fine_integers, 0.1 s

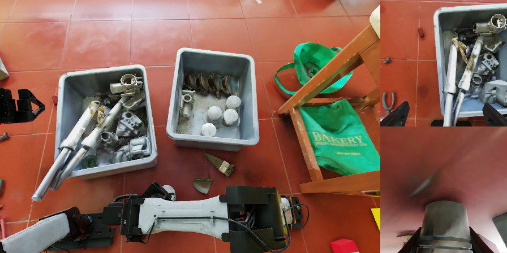R 75 45 40, 29 -20 -93, 71 70 7, 55. L 272 357 310, 43 -1 -90, 3 -100 2, 95. Camera 40 -2 719, 38 -7 -92, -8 -100 5
7506,4461,3965,10828,25649,-1002,5548,27175,35681,31017,30504,524,6900,9460

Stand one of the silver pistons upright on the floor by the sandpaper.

7296,1839,3339,10277,25261,-2508,1518,27169,35676,31022,30501,525,6901,9460
